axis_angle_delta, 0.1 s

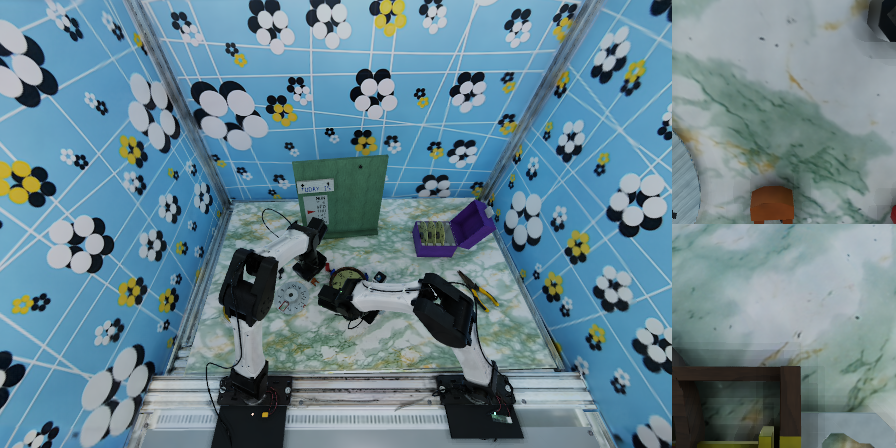R 248 -34 25, 46 -38 -80, -65 -76 -1, 15. L 345 162 40, 4 -2 -100, 74 -67 5, 39. Camera -129 66 893, 64 1 -77, 0 -100 -2

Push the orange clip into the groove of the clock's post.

right position: -0.3 0.0 -0.1; rotation: 0.28 0.69 -0.67 1.1; gripper: 0.0
left position: -0.3 0.2 -2.2; rotation: 0.44 0.77 0.46 2.2; gripper: 3.8
